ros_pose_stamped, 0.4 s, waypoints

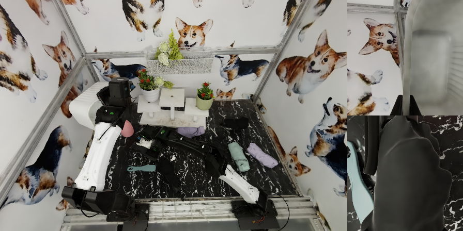R 288 204 67, 12 36 -93, 93 -36 -2, 48. L 372 373 451, 66 72 -21, -12 -18 -98, 6. Camera -125 72 885, 64 0 -76, -3 -100 -2
right_pose: {position: {x: 0.2883, y: 0.2044, z: 0.0670}, orientation: {x: -0.811, y: -0.552, z: -0.152, w: 0.119}}
right_gripper: {position: 0.0478}
left_pose: {position: {x: 0.3721, y: 0.3734, z: 0.4510}, orientation: {x: -0.730, y: 0.270, z: -0.236, w: 0.582}}
left_gripper: {position: 0.0061}

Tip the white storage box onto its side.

right_pose: {position: {x: 0.2978, y: 0.2166, z: 0.0703}, orientation: {x: -0.810, y: -0.543, z: -0.182, w: 0.125}}
right_gripper: {position: 0.0421}
left_pose: {position: {x: 0.3686, y: 0.3742, z: 0.4545}, orientation: {x: -0.730, y: 0.263, z: -0.243, w: 0.583}}
left_gripper: {position: 0.0000}
